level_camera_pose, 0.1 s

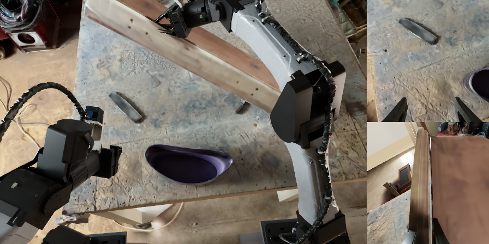R -83 465 497, -91 40 12, 26 32 91, 18. L -204 572 205, 11 80 59, 98 -1 -17, 62. Camera 705, -3 90 43, 100 3 0
R479616374409540512526532591018 L449643301511580559598499483062

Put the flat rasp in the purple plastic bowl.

R479609374408535515524524594000 L449644304508581559599499488061
